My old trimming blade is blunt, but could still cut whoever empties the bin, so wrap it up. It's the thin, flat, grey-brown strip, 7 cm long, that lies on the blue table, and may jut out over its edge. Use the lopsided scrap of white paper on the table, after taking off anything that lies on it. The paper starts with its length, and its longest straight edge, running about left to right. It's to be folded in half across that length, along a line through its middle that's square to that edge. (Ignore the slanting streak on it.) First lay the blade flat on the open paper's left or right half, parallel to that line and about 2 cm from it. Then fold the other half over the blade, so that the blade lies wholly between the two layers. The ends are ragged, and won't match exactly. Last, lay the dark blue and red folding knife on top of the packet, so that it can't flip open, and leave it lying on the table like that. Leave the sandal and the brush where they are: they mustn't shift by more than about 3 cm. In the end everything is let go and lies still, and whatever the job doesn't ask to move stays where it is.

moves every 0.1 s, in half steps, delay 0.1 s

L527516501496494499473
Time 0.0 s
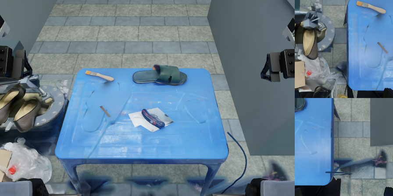C554 R585600339499589546600499503092 L411597340499588548600500503093

L551532503493488496473
L567540503491480495486
L545524502495478497500
L541522501495474497500
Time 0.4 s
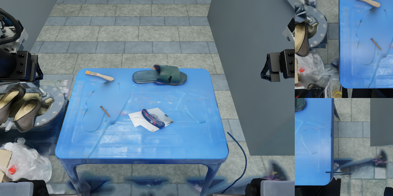C554 R585600339499589546600499503092 L421603340500591542600498505066

L548528505495472497500
L562540506493472496500
L544532507494474498500
L544534507492472498500
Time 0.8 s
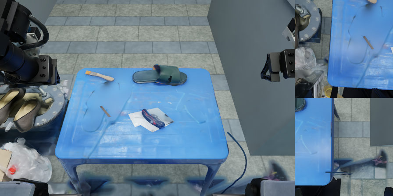C554 R585600339499589546600499503092 L431608340499593538599496513066

L551534509492470498500
L565542511491470495500
L545534510494474498500
L545534508494474498500
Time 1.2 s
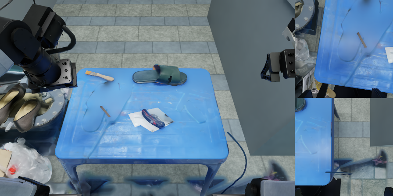C554 R585600339499589546600499503092 L441614341497595532597496523066

L554536508495474497500
L568544510491474495500
L550534507492476498500
L550532507494476498500
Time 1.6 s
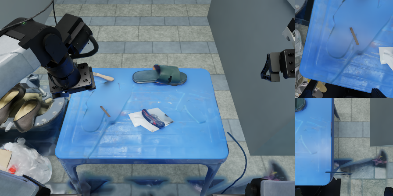C554 R585600339499589546600499503092 L450621342495597525594496533066

L558530509497476497500
L571536513495474495500
L556522515497478495500
L560518516500478494500
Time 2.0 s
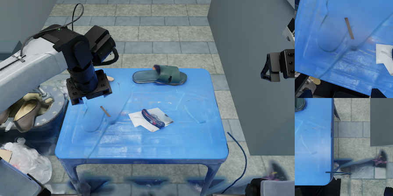C554 R585600339499589546600499503092 L458629341492598518591500542066

L572514517501478490500
L585524516497476489500
L567518514496480491500
L569520512496480491500
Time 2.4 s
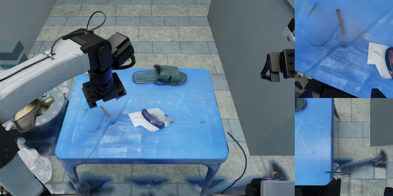C554 R585600339499589546600499503092 L468635342492599513587501550066

L577520512497478489500
L590530512495478488500
L570524508495482488500
L572522509495480488500
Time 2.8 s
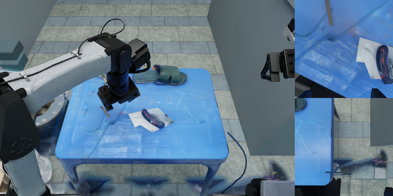C554 R585600339499589546600499503092 L478641343492599508582501558066

L578520510495478488500
L589528509493478488500
L571526504492482492500
L561522504494484492500
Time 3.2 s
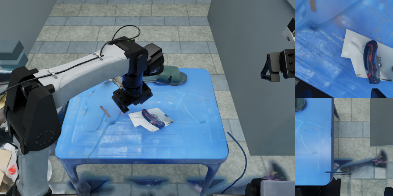C554 R585600339499589546600499503092 L488646345495600504576501565066

L557514505496486491500
L553512502496486493500
L549512501496488493500
L541510501495490495500
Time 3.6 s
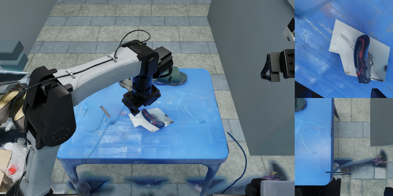C554 R585600339499589546600499503092 L494650345497600502572501570066

L535506499495492495500
L533504500497494495500
L532504498497496495500
L532506498497496495500
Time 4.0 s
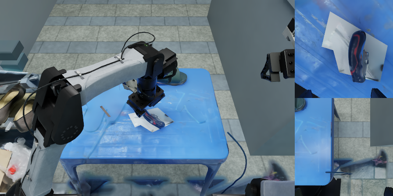C554 R585600339499589546600499503092 L497651346498600501569501572066

L532506498497496497500
L527504499
L521502497
L517498498
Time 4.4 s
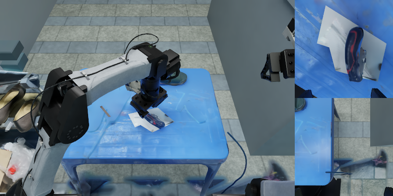C554 R585600339499589546600499503092 L499652346498600499568502574066

L515496498
L515496498
L515496498
L513498499
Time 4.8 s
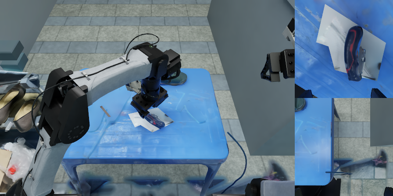C554 R585600339499589546600499503092 L500652346499600499568501574066

L509500498
L504502499
hold
hold
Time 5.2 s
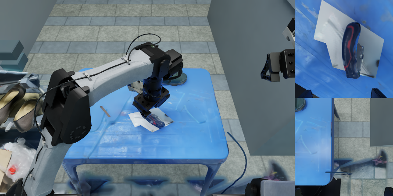C554 R585600339499589546600499503092 L501652345500600499568501574066

hold
L505526514501494498500
L510550525500490500500
L509560527498488499500
L501564519498490501500
L499550512501494498500
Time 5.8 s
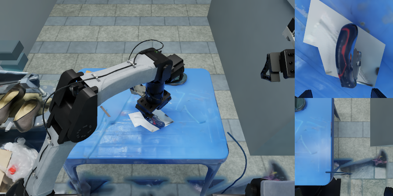C554 R585600339499589546600499503092 L504660348500600499565501576066

L490544506
L482542497497496505500
L482538497497496505500
L482538499497498503500
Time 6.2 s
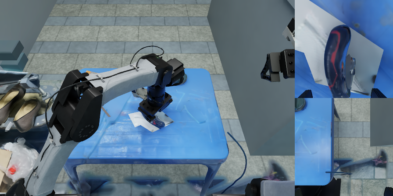C554 R585600339499589546600499503092 L505664349502600500565499576066

L480540497497498505500
L480538497497498505500
L482536499497498505500
L482536497497498505500
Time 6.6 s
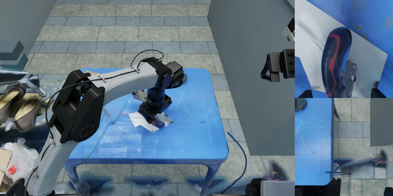C554 R585600339499589546600499503092 L505667349502600500565499576066

L480536497497498505500
L480530497497498505500
L480524497497498505500
L482520499
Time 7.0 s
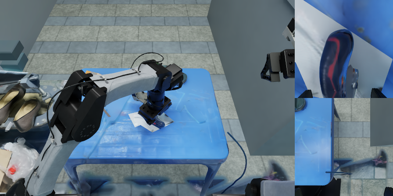C554 R585600339499589546600499503092 L505670349501600500565499576066

L482518499
L482518499
L484514500
L487508503
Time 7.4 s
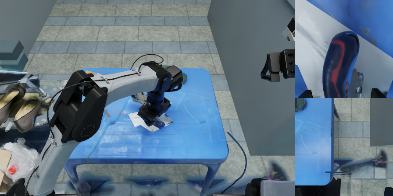C554 R585600339499589546600499503092 L504671348500600498564501577066

L493504504
L495500505
hold
hold
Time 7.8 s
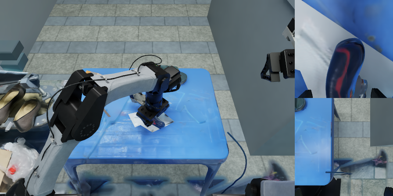C554 R585600339499589546600499503092 L503672348500600498564502577066

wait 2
L500500500500500500494
L500500500500500500494
L500500500500500500489
L500500500500500500489
L500500500500500500489
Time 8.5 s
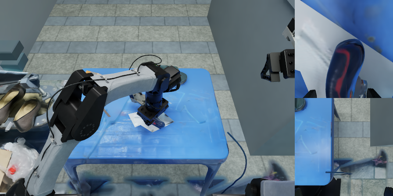C554 R585600339499589546600499503092 L503672348500600498564502577052

L500500500500500500489
L500500500500500500489
L499500498500500500489
L499500498500500500489
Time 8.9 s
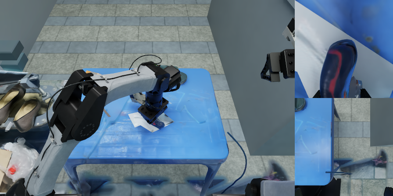C554 R585600339499589546600499503092 L503672349500600499564501577038

L499500498499500502489
L499500498499500502494
L500498500500500500494
L500498500500500500494
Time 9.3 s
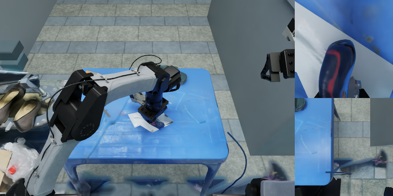C554 R585600339499589546600499503092 L503672349500600499564501577038

L500498500500500500504
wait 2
L494458500
L485418500
L462414502502508499500
L459414520512518487500
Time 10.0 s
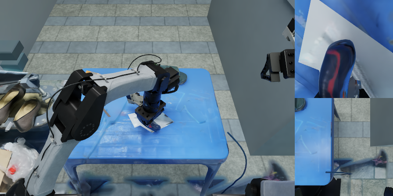C554 R585600339499589546600499503092 L498670345494600493563510577038

L454424519512522485500
L440444509511526489500
L435464503509528490500
L424472498506532493500
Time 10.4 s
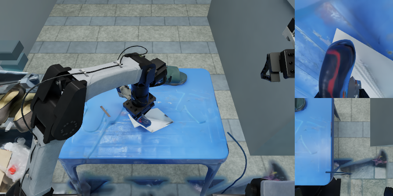C554 R585600339499589546600499503092 L487664346496600494570506571038

L423470502508532492500
L424468505509534490500
L425468503508534492500
L425470503508536492500
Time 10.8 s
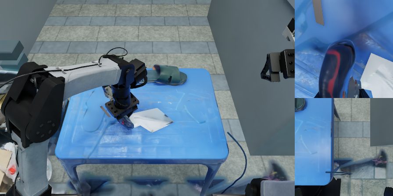C554 R585600339499589546600499503092 L472664344497600494578507562038

L423474502510536492500
L423476502510536492500
L422476504510536492500
L422476504510538494500
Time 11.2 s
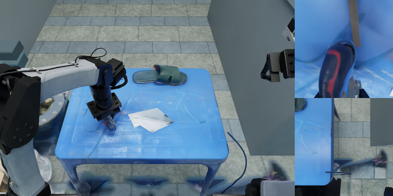C554 R585600339499589546600499503092 L458664343498600494586505551038

L422478504510538494500
L424480505510538494500
L424484507510538494500
L428486506510538494500
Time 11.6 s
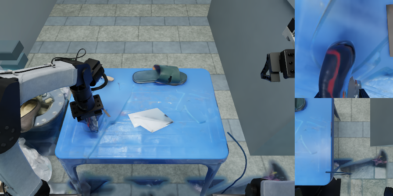C554 R585600339499589546600499503092 L443664341499600493592504539038

L457484507509530496500
L475496510511524497500
L484508512511516497500
L483514510509510496500
